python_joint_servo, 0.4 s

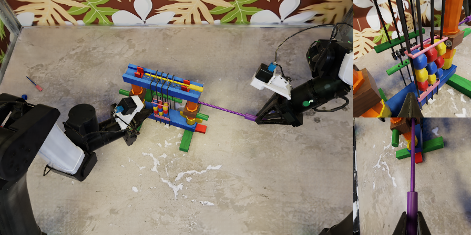R joints -3 106 77 -68 -43 -68, 318 -203 115, -8 67 -73, 87 -32 -39, 14. L joints -19 118 29 76 35 18, 361 79 68, 56 -81 -19, -83 -54 -16, 0. Camera -6 -5 720, 48 1 -88, 1 -100 -1
right.servo_j([-0.054, 1.855, 1.347, -1.184, -0.743, -1.184])
right.gripper.move(0.014)
left.servo_j([-0.328, 2.062, 0.510, 1.320, 0.608, 0.313])
left.gripper.move(0.000)

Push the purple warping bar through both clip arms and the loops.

right.servo_j([-0.030, 1.859, 1.352, -1.159, -0.753, -1.152])
right.gripper.move(0.000)
